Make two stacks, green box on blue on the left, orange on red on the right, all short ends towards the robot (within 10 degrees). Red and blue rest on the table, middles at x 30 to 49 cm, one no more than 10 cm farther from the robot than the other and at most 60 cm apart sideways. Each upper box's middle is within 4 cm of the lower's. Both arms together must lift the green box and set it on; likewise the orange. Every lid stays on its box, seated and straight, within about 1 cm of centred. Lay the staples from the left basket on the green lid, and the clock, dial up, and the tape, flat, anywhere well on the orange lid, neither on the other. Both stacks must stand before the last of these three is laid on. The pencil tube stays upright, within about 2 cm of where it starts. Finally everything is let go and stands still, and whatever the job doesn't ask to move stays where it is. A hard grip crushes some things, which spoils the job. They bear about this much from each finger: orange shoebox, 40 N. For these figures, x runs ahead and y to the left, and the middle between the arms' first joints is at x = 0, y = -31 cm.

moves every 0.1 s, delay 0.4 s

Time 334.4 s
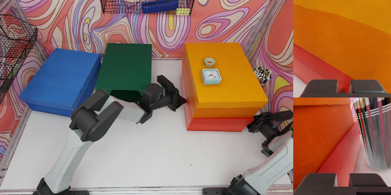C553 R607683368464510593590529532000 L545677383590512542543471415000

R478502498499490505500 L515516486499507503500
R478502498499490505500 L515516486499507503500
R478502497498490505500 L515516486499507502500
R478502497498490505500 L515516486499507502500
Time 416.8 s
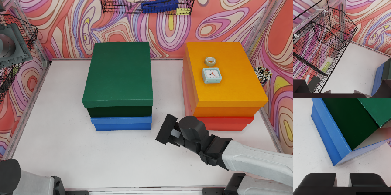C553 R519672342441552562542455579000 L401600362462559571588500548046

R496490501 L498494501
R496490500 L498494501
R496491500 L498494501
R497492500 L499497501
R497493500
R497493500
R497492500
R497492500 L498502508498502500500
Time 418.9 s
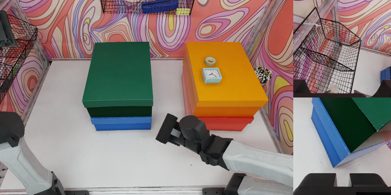C553 R518671342440551562542455578000 L380604385481565574597500525046

R498496500 L500519502497513497500
R498496500 L499521500496512497500
R498496500 L498525498494510497500
R499497500 L499527496492508496500
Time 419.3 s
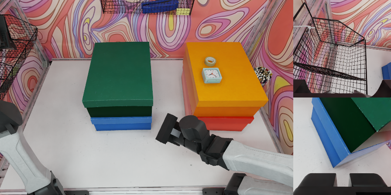C553 R518671342440551562542455578000 L375611388492567574599499512046

R499498500 L501528495491507496500
L500524497493505496500
L498511496497503499500
L496503492498502501500
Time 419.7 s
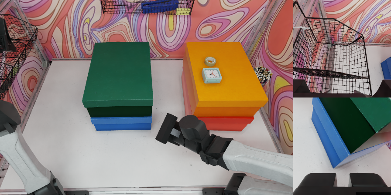C553 R518670342440550562542454578000 L373614387498569572600499504046

L498502493
L499501494
L501501495
L501500495
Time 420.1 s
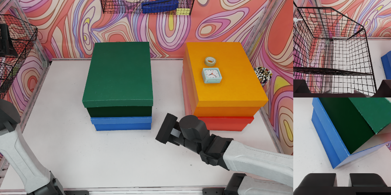C553 R518670342440550562542454578000 L372617387499571570600500502046

L501500495
L501500495
L501500495
L501500495
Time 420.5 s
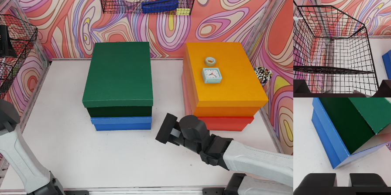C553 R518670342440550562542454578000 L372617387499572570600501501046

L501500495
L501500495
L501500496
L501500496
L501500496
L501501496
L501502496
L501502496
L501502496
L501502496
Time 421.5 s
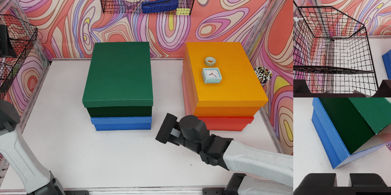C553 R518670342440550562542454578000 L372616387499571570600501501046

L501502496
L501502496
L501502496
L501502496
L501502496
L502502497
L502502497
L504492493502501500500
L506482490504501501500
L507488488503501501500
L507493487502502500500
L507500486499503499500
L505506488498503498500
L504509490497503498500
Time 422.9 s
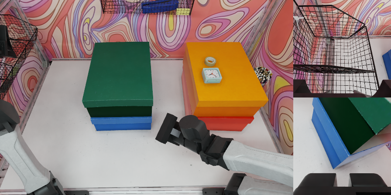C553 R518670342440550562542454578000 L372616386498571570600502501046

L504509491498502498500
L502507493498502498500
L501507493498502498500
L501505494499502498500
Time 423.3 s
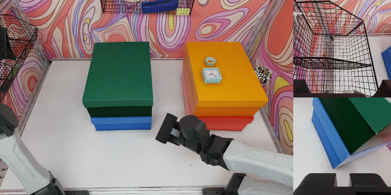C553 R518670342440550562542454578000 L372619383500573568600501499046

L502507494498502497500
L503507495498502497500
L504505496499502497500
L505505496498502497500
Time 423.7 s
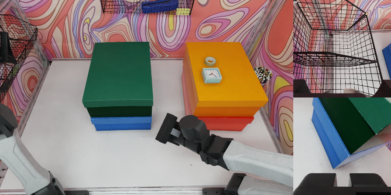C553 R518670342440550562542454578000 L371621382500574567600501498046

L504506496498501497500
L504505496499501497500
L504505496499501497500
L504505496498501497495
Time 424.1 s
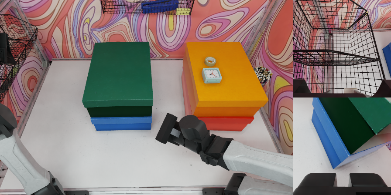C553 R518670342440550562542454578000 L371621382501575567600501497046

L505503497499501498495
L505502497499501498491
L505502497499501498491
L505502497499501498491
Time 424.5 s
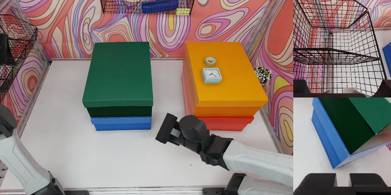C553 R518670342440550562542454578000 L371622382501575566600501497041

L505502497
L505502497
L505502497
L504502498500501498495
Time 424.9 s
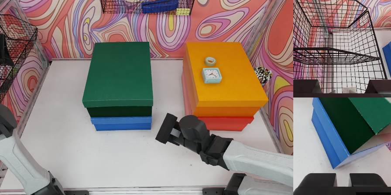C553 R518670342440550562542454578000 L371622382501575566600501497028

L503500498500501499495
L503500499500500499491
L501498499501500500493
L501498499501500500495
L501497499
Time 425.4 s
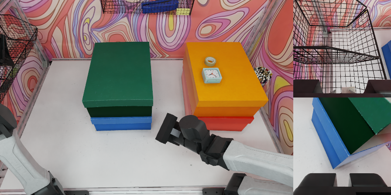C553 R518670342440550562542454578000 L372623381503576565600499497020

L501496499
L501496499
L501496499
L501496499
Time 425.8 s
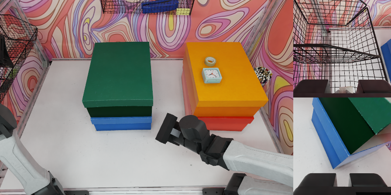C553 R518670342440550562542454578000 L372624381503576565600499496014

L501496499
L501496499
L501496500
L500496500
L500496500
L499499501500499500500
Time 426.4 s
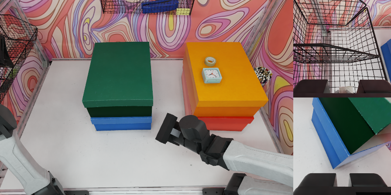C553 R518670342440550562542454578000 L372624381504576565600498496014

L498501502
L496504503499499500500
L495506503
L495508504498499500500
L495508504
L495508504
L495508504
L495508504
L495508504
L495508504
L495507504
L495507504
L496507502
L496507501
L497507501
L496507501
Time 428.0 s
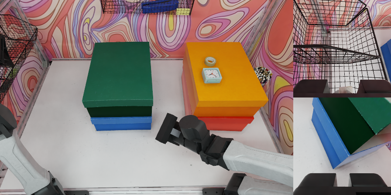C553 R518670342440550562542454578000 L371624382504576565600498496014

L496507501
L497507501
L497507501
L497507501
L496507501
L496507501
L497507501
L497507501
L497507501
L497507501
L496507501
L497507501
L497507501
L496507503497498501500
L495507505496498501500
L498505506495498501506
L501502506495498501506
L501502505496498501519
L502502504498498501517
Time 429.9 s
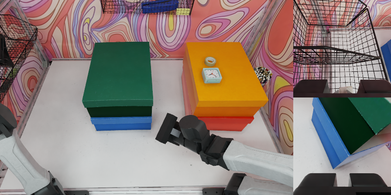C553 R518670342440550562542454578000 L371624382504576564600498496016

L503502503499499501517
L505502503499499500507
L505503502499500500505
L508503503
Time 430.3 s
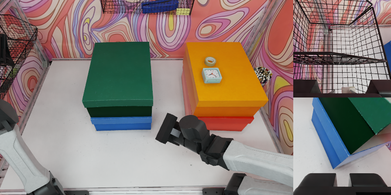C553 R518670342440550562542454578000 L370624383501579562600500498039

L508503503
L508503502
L509498500500500499500
L511494497502500500500
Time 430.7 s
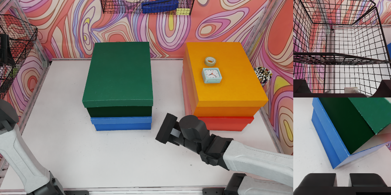C553 R518670342440550562542454578000 L369624382500579562600501499045

L511498496
L511502496
L510503496
L509505496
L508508495498501498500
L508510495498501498500
L507512495498501496500
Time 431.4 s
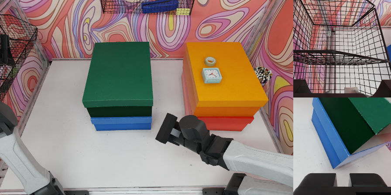C553 R518670342440550562542454578000 L369624382498576564600503500045

L506515495497502495500
L507516495497503494500
L508515496497502494500
L508515496496502495500
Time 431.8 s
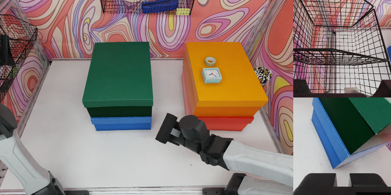C553 R518670342440550562542454578000 L369624382497575566600504500045

L508515495495502496500
L508515495495502496500
L508515496495502496500
L508515496495502496500
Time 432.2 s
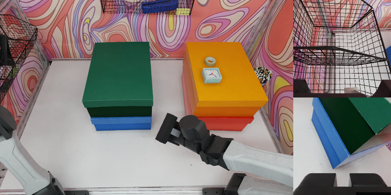C553 R518670342440550562542454578000 L369624382499574567600502499045

L508515496495502496500
L507515495495502496500
L507512496495502496500
L507509496496501496500
L506503498496501496500
L506497499497501496500
L506493503499500497500
L507488507503500499500
L507489506504500500500
L506490504503500500500
L506492503
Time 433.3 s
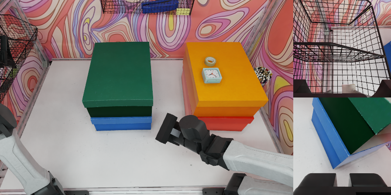C553 R518670342440550562542454578000 L370624381502577563600499499045

L506491503
L506492503
L506492503
L506492503
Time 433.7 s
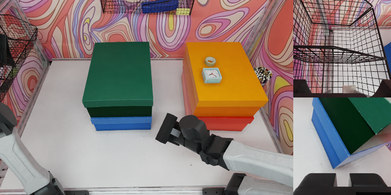C553 R518670342440550562542454578000 L370623381501577564600499499045

L506492503
L506492503
L506492503
L506492503
L506492503
L506492503
L506492503
L505492503
L504493502
L503494501
L503495501
L503496501
L502495501
L503496501
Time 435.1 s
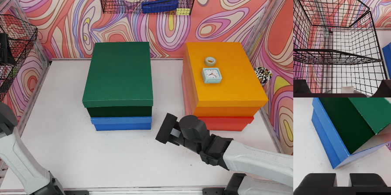C553 R518670342440550562542454578000 L371622382501576565600499499045

L502495501
L503496501
L503496501
L503497501
L503497501
L505497499
L506496498
L507498497
L508500496
L507500495
L505497494500500501500
L505499494
L504501494
L502503494499500501500
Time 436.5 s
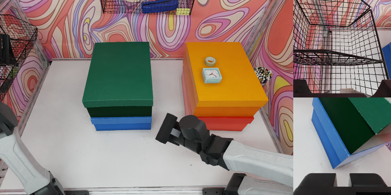C553 R518670342440550562542454578000 L371624383502576565600498499045

L499500494499501502500
L500498494
L498500494
L497503494
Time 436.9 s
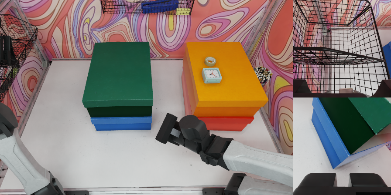C553 R518670342440550562542454578000 L372626383502577564600498499045

L498504496
L499505497499501500500
L499505497
L499505497
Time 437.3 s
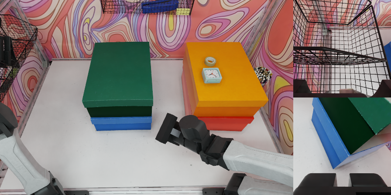C553 R518670342440550562542454578000 L371626383502577564600498499045

L499505497
L499505497
L499505497
L499505497
L499505497
L499505497
L499505497
L499504497
L499504498
L499504498
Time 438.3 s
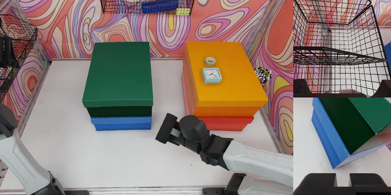C553 R518670342440550562542454578000 L371626383502577564600499498045

L499504498
L499504498498499499495
L499504498498499499495
L499504498498499499491
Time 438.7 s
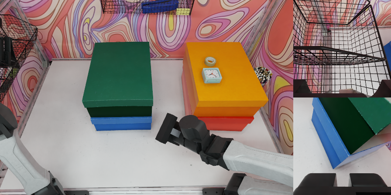C553 R518670342440550562542454578000 L371626383502576564600499497045

L499504498
L499504498
L499504498
L499504498
L500504498
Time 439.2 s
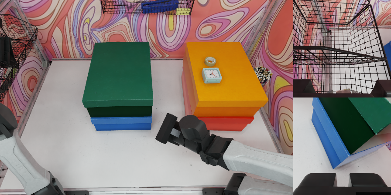C553 R518670342440550562542454578000 L371626383502576564600499497034

L500504498498499499495
L499503498498499499495
L500503498498499499492
L500503499499499499495
L500503499499499499495
L500503499
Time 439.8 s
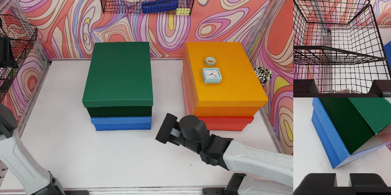C553 R518670342440550562542454578000 L371626383502577564600499497030

L500503499498499499505
L500503499
L500503499
L500503499
L500503499
L500503499
L500503499
L500503499
L500503499
L500503499
L500503499
L500503499
L500503499
L500503499
L500503499
L500503499
L500503499
L500503499
L500503499
L500503499
L500503499
L500503499
L500503499
L500503499
L500503499
L499502500
L499502500
L499502500
L499502500
L499502500
L499502500
L499502500
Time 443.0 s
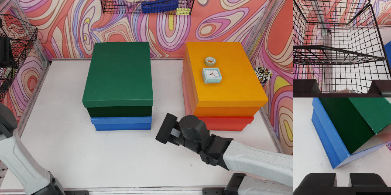C553 R518670342440550562542454578000 L371626383502577564600499497029

L499502500
L499502500
L499502500
L500502500
L500502500
L500502500
L500494503503500501500
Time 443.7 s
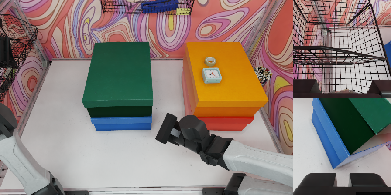C553 R518670342440550562542454578000 L371626383502577564600499497029

L500486505506501503500
L502490507504502500500
L502494510502503499500
L504488511503502499500
L506482513506502500500
L507476509507501501500
L508469503508500503500
L507470503509501504500
L506475505508501504500
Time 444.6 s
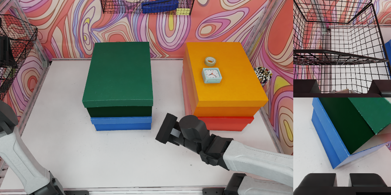C553 R518670342440550562542454578000 L371626383504578562600497498029

L506477504508502504500
L506477504508502504500
L506477504508502504500
L506477504508502504500
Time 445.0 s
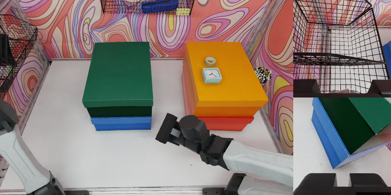C553 R518670342440550562542454578000 L371625383504578562600496499029

L506477504508502504500
L506477504508502504500
L506477504508502504500
L506478502507502503500
L505481500505501503500
L503486500504501502500
L502489500503501501500
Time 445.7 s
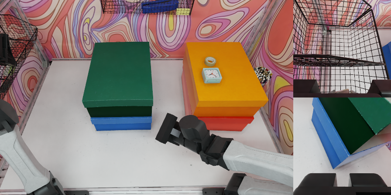C553 R518670342440550562542454578000 L372624384503577564600497499029

L501490500503501501500
L501490500503501501500
L501493500
L501493500
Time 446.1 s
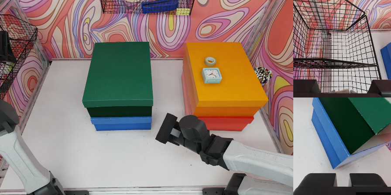C553 R518670342440550562542454578000 L372621384503576565600499498029

L501493500
L501493500
L501493500
L501493500
L501493500
L501493500
L501496499
L501498499
hold
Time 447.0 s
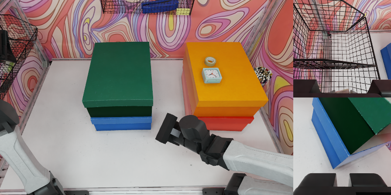C553 R518670342440550562542454578000 L372620384502575566600499498029

hold
L502491499503500502500
L505481499506499503500
L511466499510500503500
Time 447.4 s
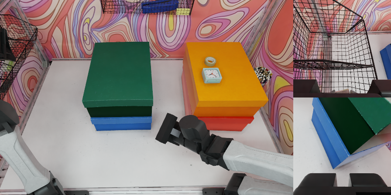C553 R518670342440550562542454578000 L373619384502574567600500497029

L518458498513501502500
L523461499513503498500
L528466498511505495500
L535479500507503494500
L540488504505501496500
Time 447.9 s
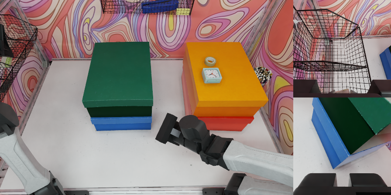C553 R518670342440550562542454578000 L376609384500566575600504497029

L545496504504499497500
L544503502502497497500
L529508500499495498500
L526513502498493498500
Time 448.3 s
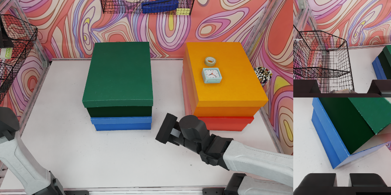C553 R518670342440550562542454578000 L385600384504558581600502493029

L527515505499492498500
L522515503498493498500
L524517504495494498500
L525518507494494499500
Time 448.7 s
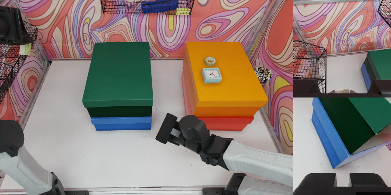C553 R518670342440550562542454578000 L400597385507553585600502491029

L527521510493495500500
L531525509491496500500
L530528508489496501500
L532532508487496501500
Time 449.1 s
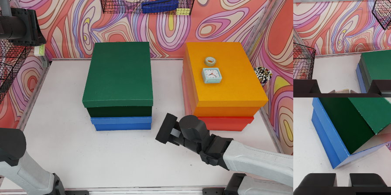C553 R518670342440550562542454578000 L411599386506554584600500492029

L521527510490496501500
L521524511492496501500
L525522509492496502500
L532524508491497502500
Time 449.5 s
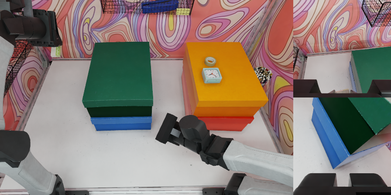C553 R518670342440550562542454578000 L427604387509560579599500489029

L525522509492497502500
L524524509492496502500
L527524509492496502500
L533526509491497502500
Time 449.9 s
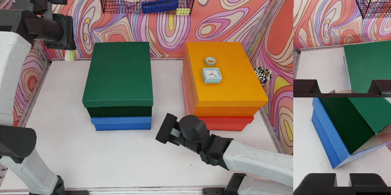C553 R518670342440550562542454578000 L437608387509565575599500488029

L526523509493497502500
L526525509493497502500
L528525507493497503500
L535527507492497503500
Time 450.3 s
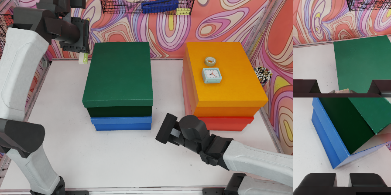C553 R518670342440550562542454578000 L448612387510570571599500487029

L528525508493498502500
L517526505496497501500
L508525501498496501500
L502530499498496502500
